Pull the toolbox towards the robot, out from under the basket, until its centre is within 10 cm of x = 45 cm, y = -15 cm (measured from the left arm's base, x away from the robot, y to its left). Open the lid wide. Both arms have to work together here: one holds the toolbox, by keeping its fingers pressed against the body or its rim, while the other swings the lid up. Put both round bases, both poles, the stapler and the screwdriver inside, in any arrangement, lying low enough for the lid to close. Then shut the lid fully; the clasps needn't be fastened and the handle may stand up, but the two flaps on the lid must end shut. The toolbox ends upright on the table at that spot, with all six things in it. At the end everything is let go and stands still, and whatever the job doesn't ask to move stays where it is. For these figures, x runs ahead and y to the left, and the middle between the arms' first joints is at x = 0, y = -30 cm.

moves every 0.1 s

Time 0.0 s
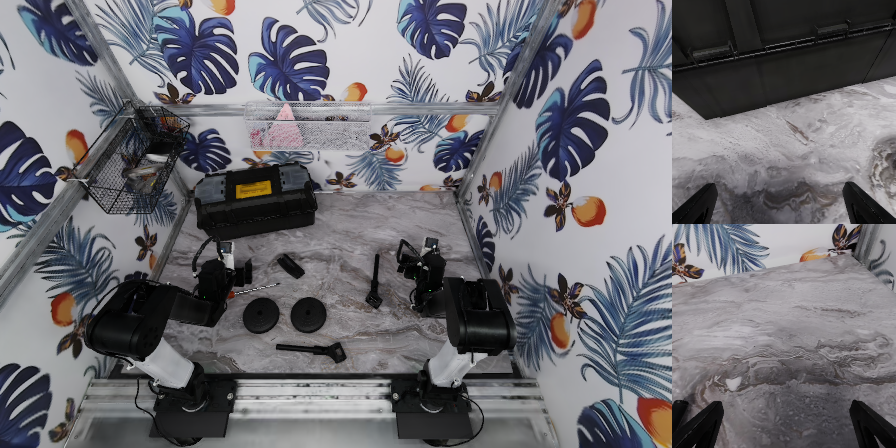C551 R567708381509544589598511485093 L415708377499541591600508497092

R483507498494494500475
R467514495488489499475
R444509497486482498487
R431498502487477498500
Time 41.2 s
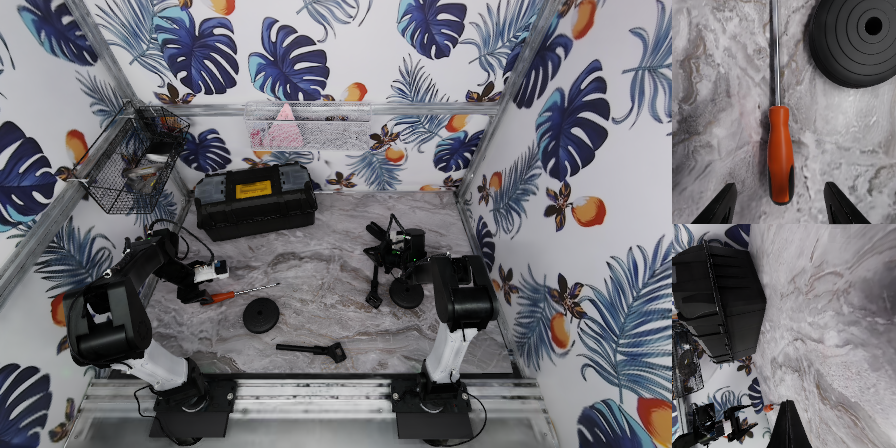C551 R522705384427543553533590472000 L403706349534594508525499403065

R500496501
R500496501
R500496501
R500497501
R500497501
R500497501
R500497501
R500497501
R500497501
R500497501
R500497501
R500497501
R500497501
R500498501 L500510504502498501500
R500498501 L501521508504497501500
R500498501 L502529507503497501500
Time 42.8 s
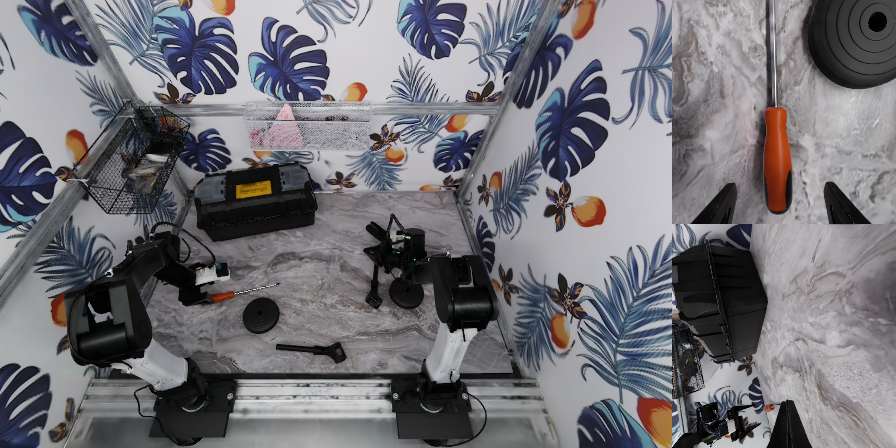C551 R522705384427543553533590472000 L403709348534594508525499403065

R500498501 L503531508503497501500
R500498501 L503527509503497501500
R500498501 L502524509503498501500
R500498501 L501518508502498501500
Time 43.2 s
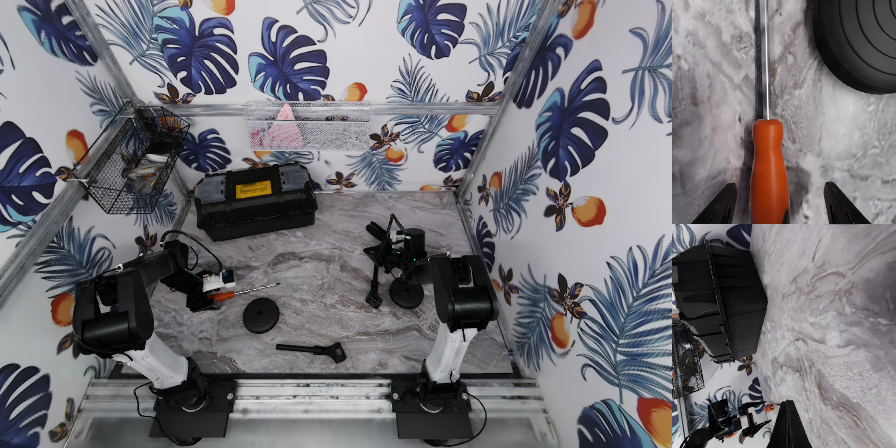C551 R522705384427543553533590472000 L405719348534594507526498403065

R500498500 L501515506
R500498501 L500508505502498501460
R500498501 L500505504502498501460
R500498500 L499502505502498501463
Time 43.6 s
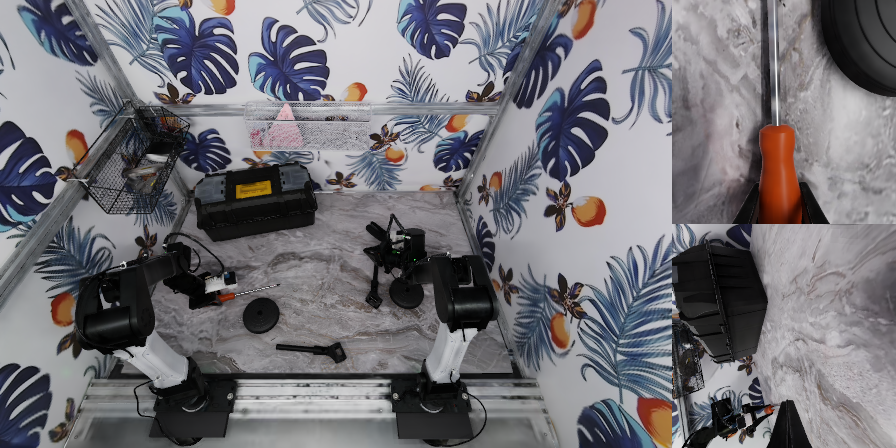C551 R522705384427543553533590472000 L405722348534594508526498403027

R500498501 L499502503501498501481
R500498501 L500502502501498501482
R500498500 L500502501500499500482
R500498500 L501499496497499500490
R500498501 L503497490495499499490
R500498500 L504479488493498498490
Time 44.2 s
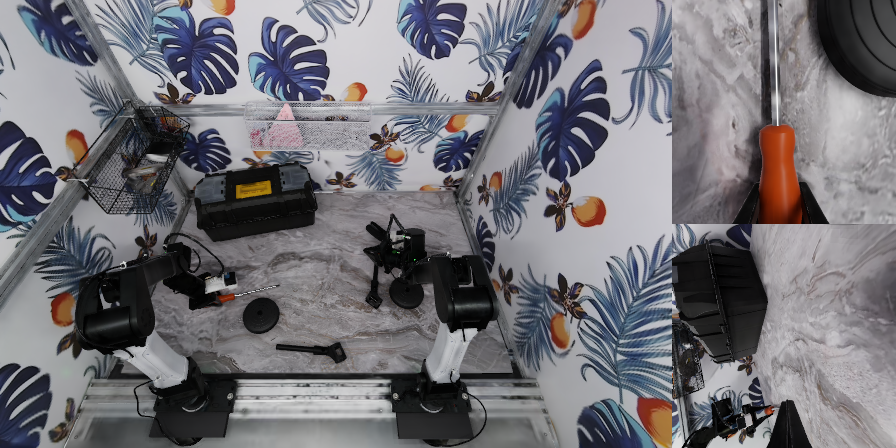C551 R522705384427543553533590472000 L405722347535594505526496404027

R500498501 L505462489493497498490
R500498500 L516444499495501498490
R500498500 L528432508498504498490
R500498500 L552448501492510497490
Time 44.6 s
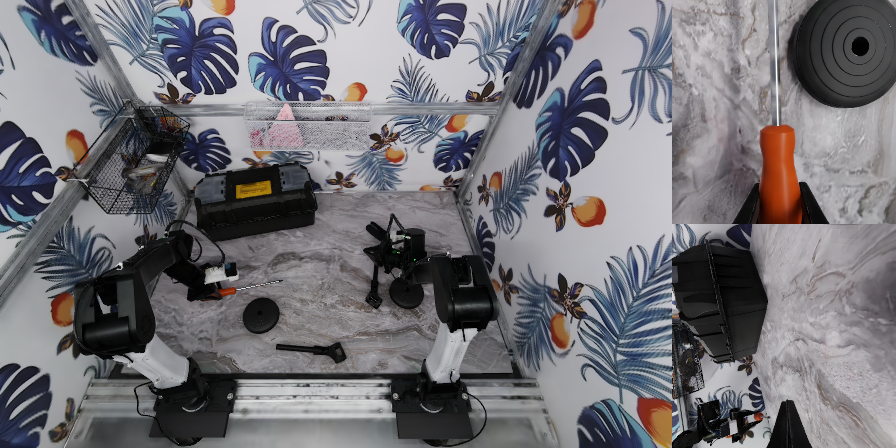C551 R522705384427543553533590472000 L411708349536593500521491403027

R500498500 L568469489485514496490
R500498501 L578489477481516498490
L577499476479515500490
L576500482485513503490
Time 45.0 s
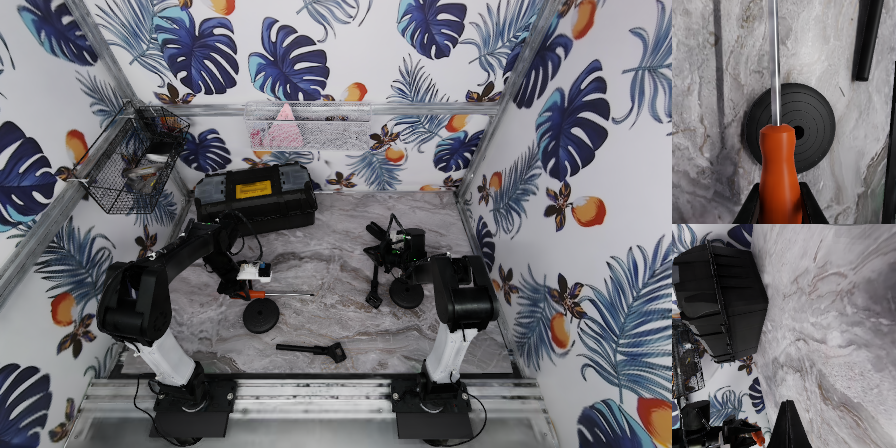C551 R522704384427542553533590473000 L437705343534591475497475403027

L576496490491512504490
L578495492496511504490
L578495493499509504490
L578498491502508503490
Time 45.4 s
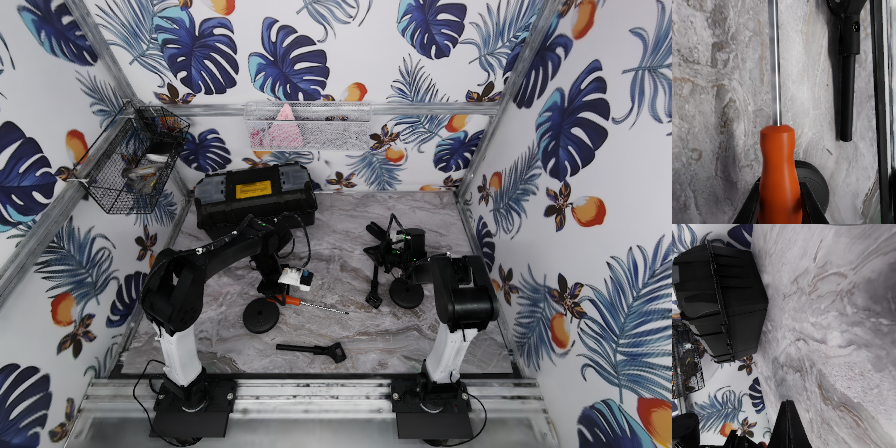C551 R522704384427542553533590473000 L460705340525591467481471406027

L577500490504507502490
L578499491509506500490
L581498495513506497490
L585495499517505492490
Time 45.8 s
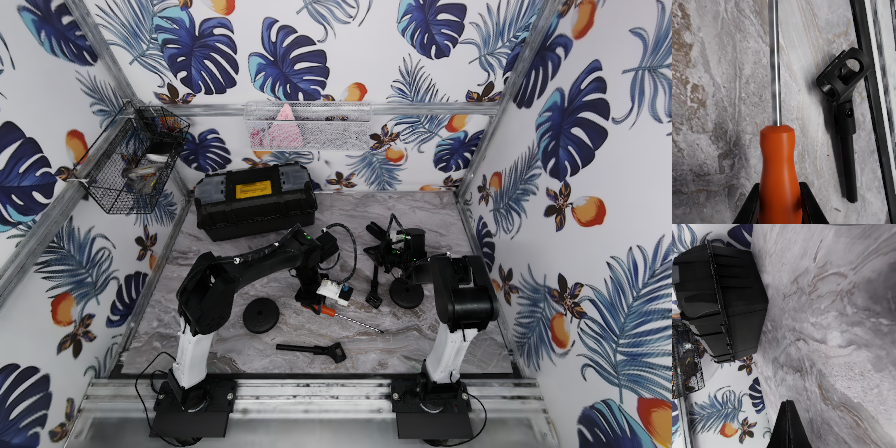C551 R522704384427542553533590473000 L487706334520592467467475409027

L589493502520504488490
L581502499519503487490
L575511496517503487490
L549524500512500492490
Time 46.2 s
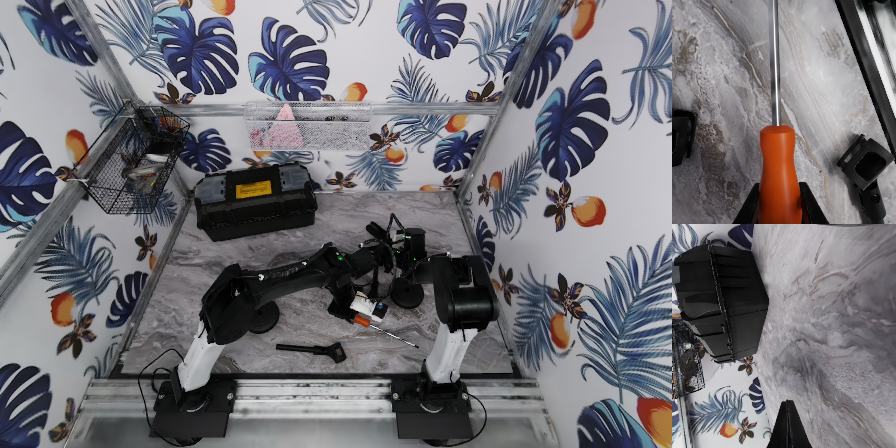C551 R522704385427542553533591473000 L513709327527594478455493411027

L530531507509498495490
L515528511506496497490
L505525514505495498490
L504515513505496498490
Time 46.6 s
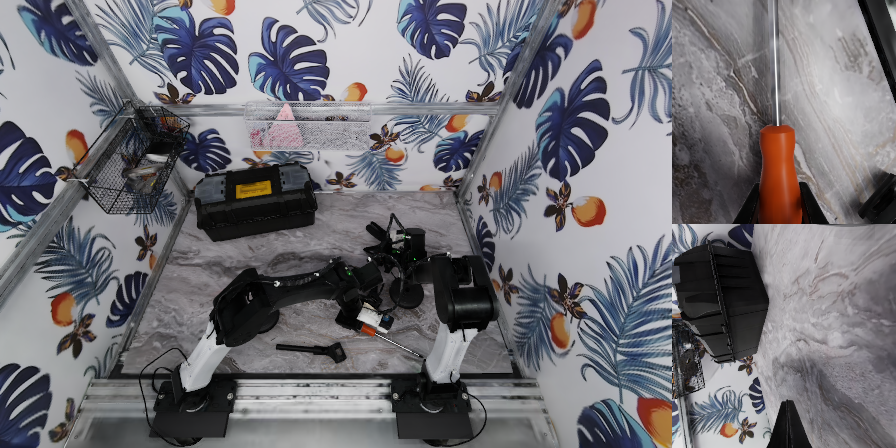C551 R522704385427542554533591473000 L516718325527594480454494411027

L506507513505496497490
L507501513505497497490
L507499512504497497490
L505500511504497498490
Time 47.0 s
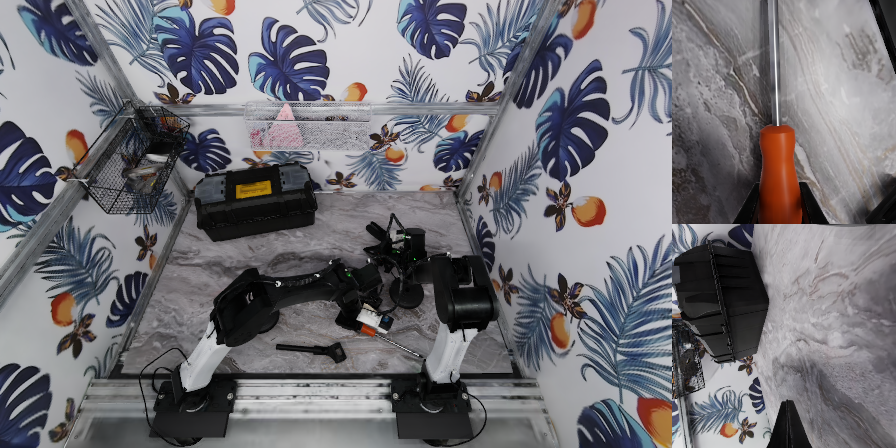C551 R522704385427542554533591473000 L517719325528594480454495411027

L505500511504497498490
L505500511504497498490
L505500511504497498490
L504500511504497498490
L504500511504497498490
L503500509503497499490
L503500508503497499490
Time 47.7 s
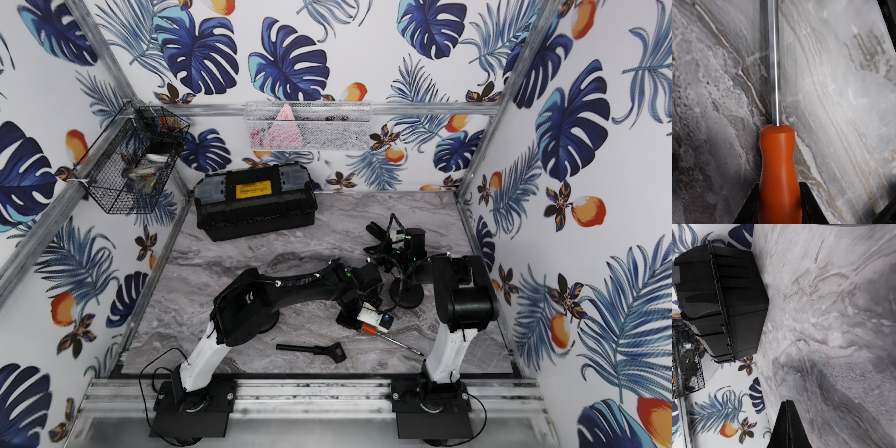C551 R522704385427542554533591473000 L517719326529594482455497411027

L503500507502498499490
L503500507502498499490
L503500507502498499490
L503500506502498499490
L503500506502498499490
L503499506502498499490
L503499506502498499490
L503500506502498499490
L503500506502498499490
L503500506502498499490
L503499506502498499523
L503499506502498499523
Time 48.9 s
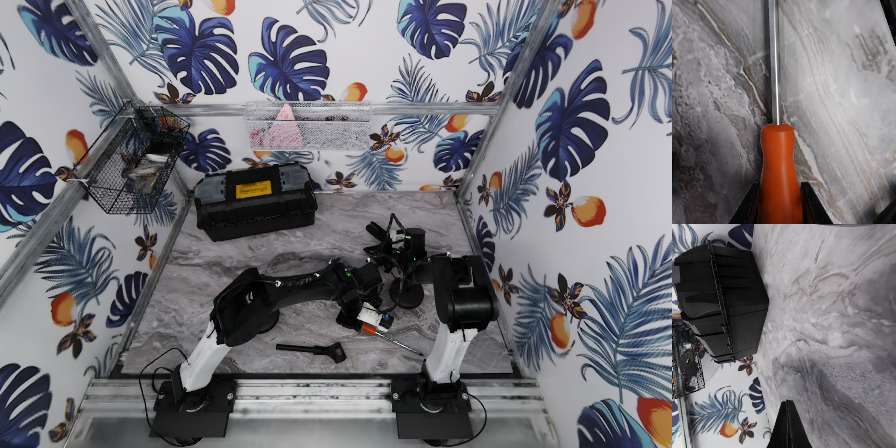C551 R522704385427542554533591473000 L517719326529594482455497411039

L502499506502498499518
L502499506
L497500503501499502500
L492501500500499504500
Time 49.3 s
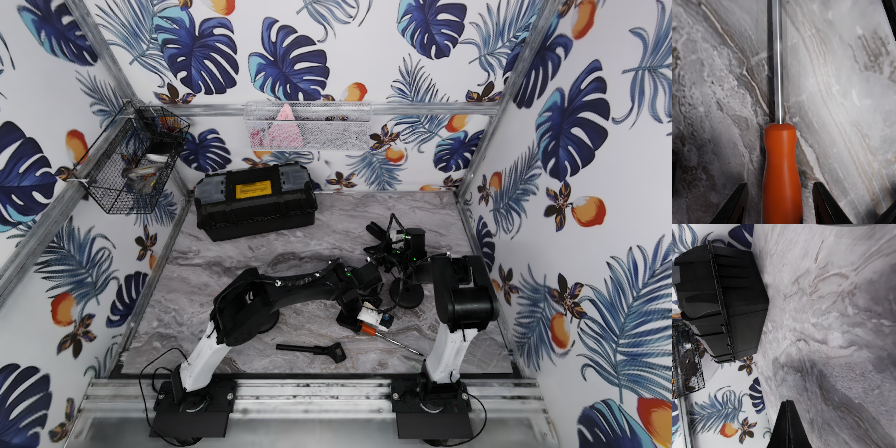C551 R522704385427542554533591473000 L517719327529594482456497410048

L491484506502500504500
L492466512505500502500
L491445535516498498540
L489430555526497493540
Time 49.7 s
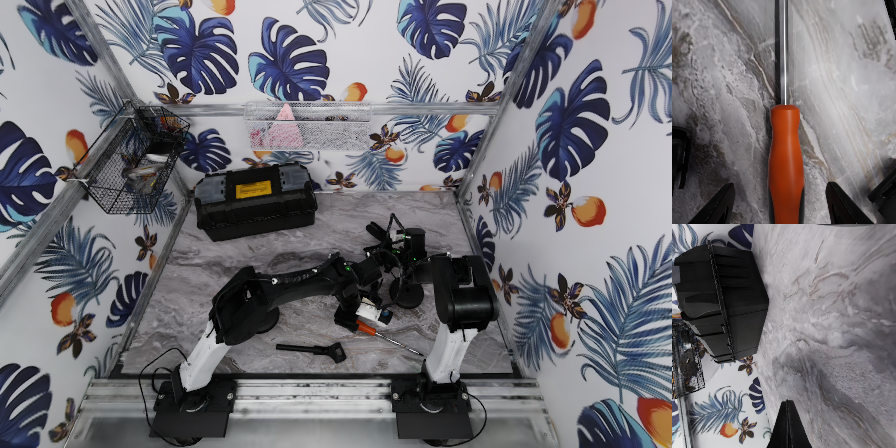C551 R522704385427542554533591473000 L515714331526596486457499410077

L474435571535494493525
L464444582542492494506
L454461583546489497500
L451472584548487499500
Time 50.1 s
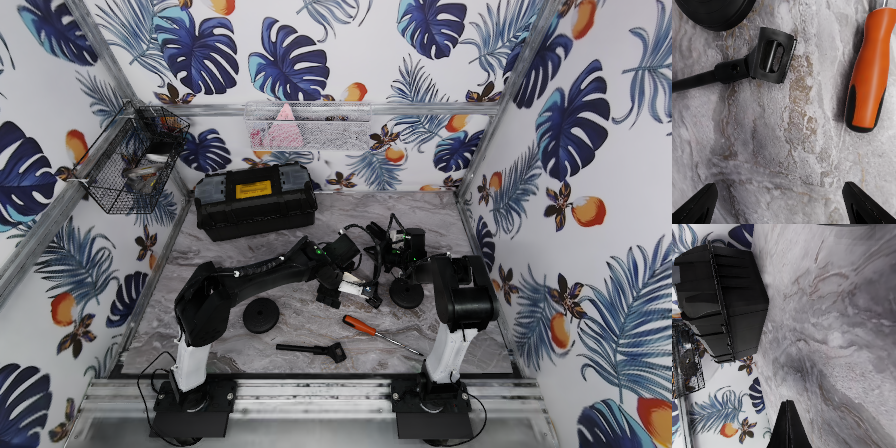C551 R522704385427542554533591473000 L501702351529593522466531411092

L451471582550485499500
L453462582552483497500
L456452578553482495500
L458445575553481494500
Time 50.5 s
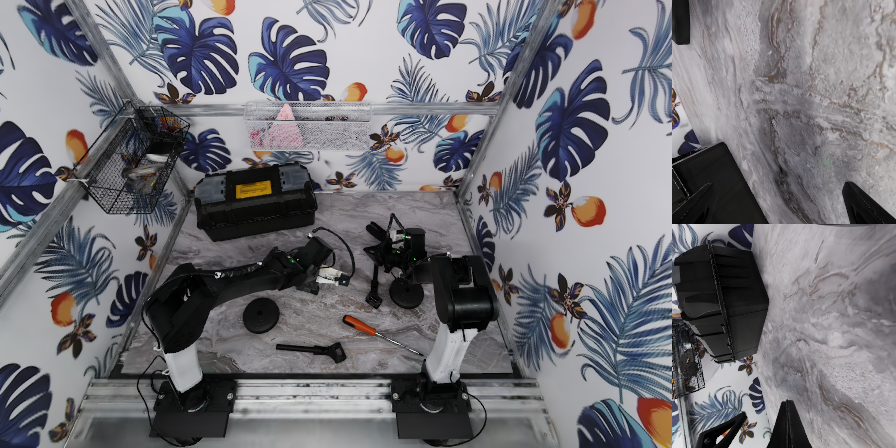C551 R522704385427542554533591473000 L483703370519578559475562426092

L458444569550479494500
L455444564548478494500
L453444558546477493500
L451444553544477492500
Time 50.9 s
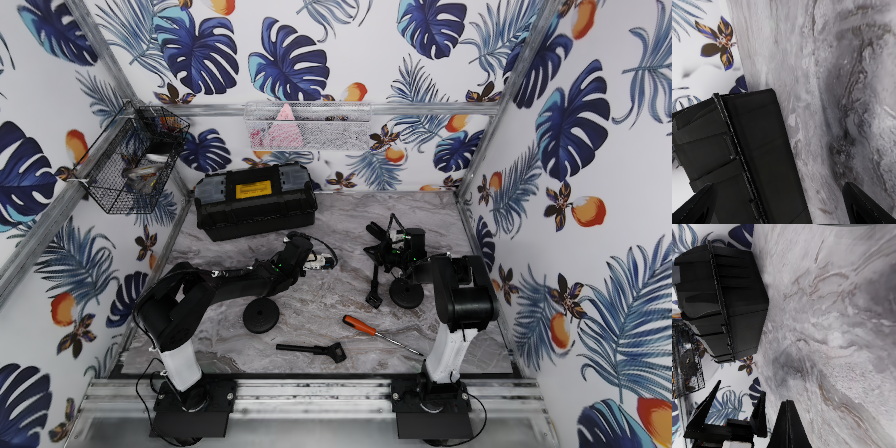C551 R522704385427542554533591473000 L468697386506551586486586450092

L451447547542477492500
L451453542540478492500
L454465538535480494500
L456473536532483495500
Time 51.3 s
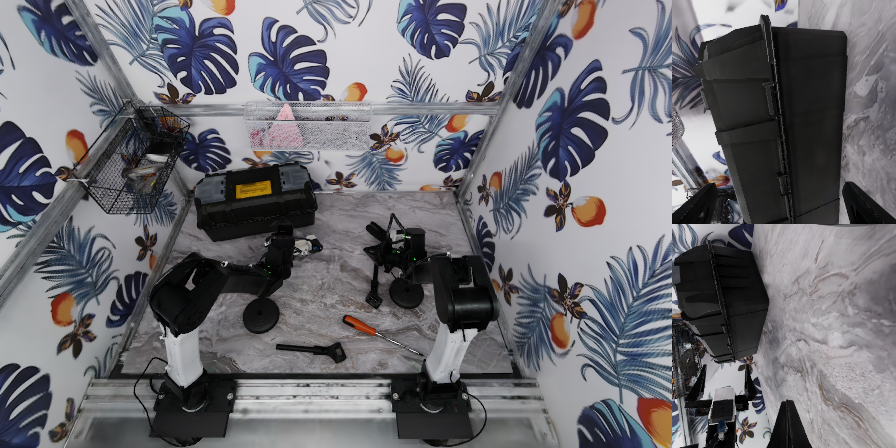C551 R522704385427542554533591473000 L453693400490523597495597476092

L465483531526487497500
L473490527521490498500
L486482518517493497500
L495473511515496496500
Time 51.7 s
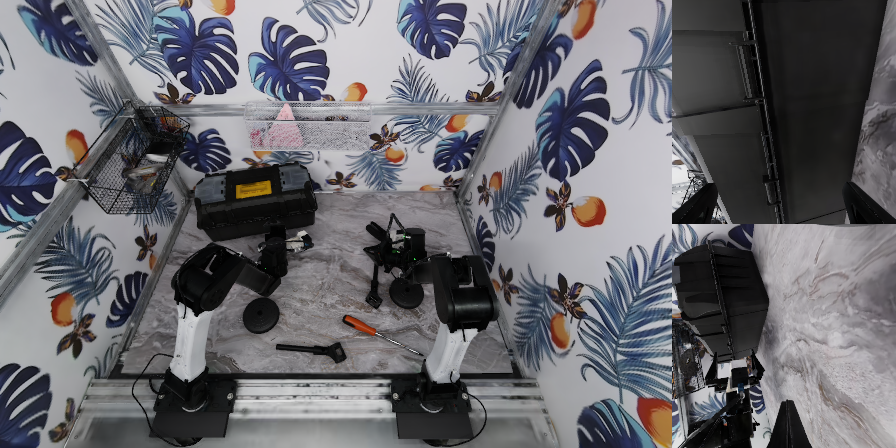C551 R522704385427542554533591473000 L445699407482513598494599486092

L498468506513497495500
L499471504511497495500
L498476503509497496500
L498478503508497496500
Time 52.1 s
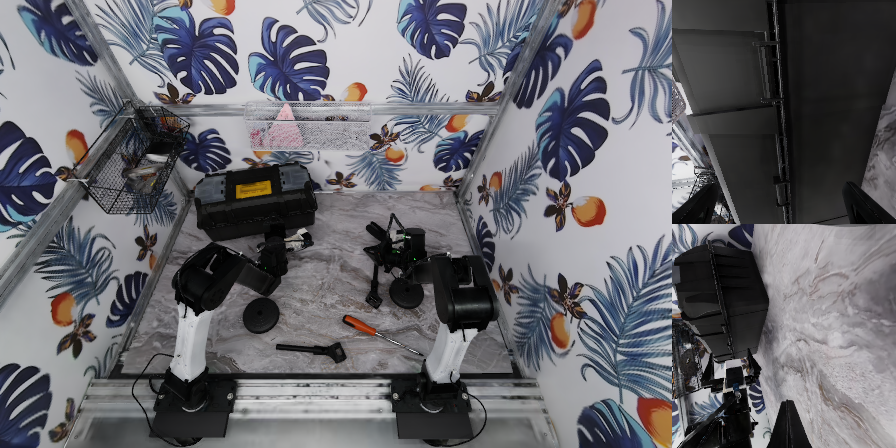C551 R522704385427542554533591473000 L445696407482510598495599489092

L498478503508497497500
L498479503508497497500
L498479503508497496500
L498479503508497496500
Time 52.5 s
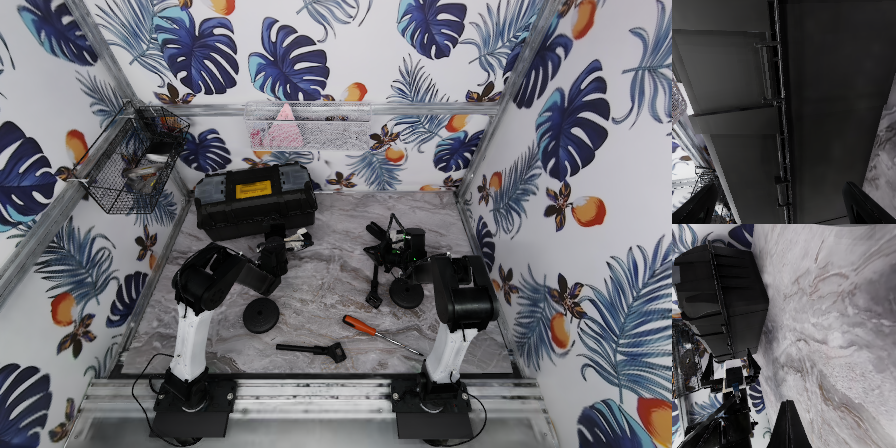C551 R522704385427542554533591473000 L446696407482509598495599490092

L498479503508497496500
L498480503508497496500
L497480503508497496500
L498480502507497496500
L498480502507497496500
L498481502507497496500
L497481502507497496500
L497480502507497496500
L498481502507497496500
L498481502507497496500
L497481502507497496500
L498481502507497496500
L497481510508497497500
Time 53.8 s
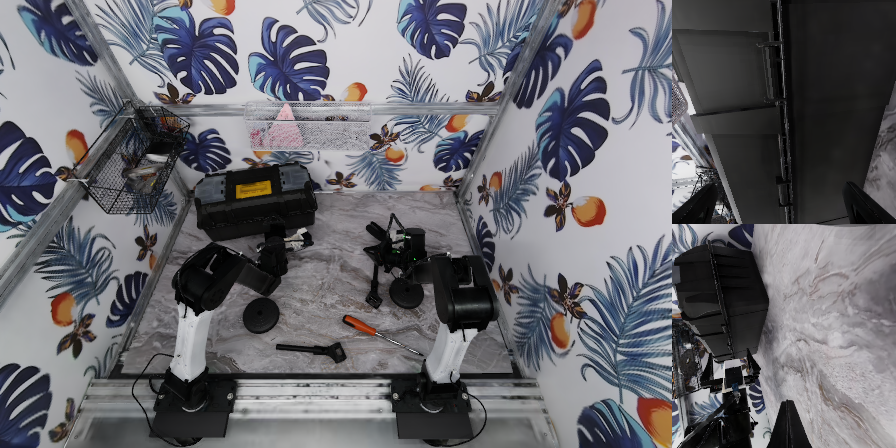C551 R522704385427542554533591473000 L446696407482509598495599490092

L496482518508498497500
L493485525507497498500
L491490526505497499500
L494487519502498499500
